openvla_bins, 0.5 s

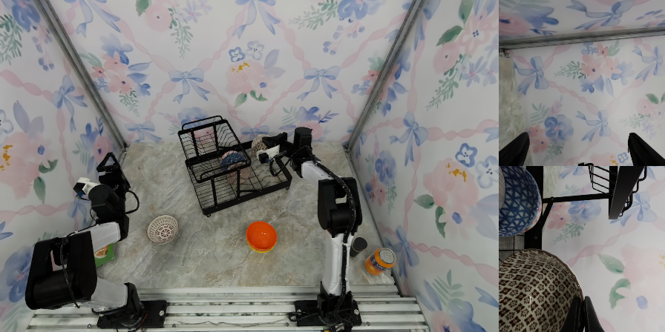R 65 -106 985, -73 -38 57, -9 -77 -63, 5. L -469 -3 834, -31 -79 53, 14 -59 -80, 93. Camera 895, 2 -64 -77

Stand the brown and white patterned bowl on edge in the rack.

118 131 169 137 128 123 0 128 128 128 128 128 128 255
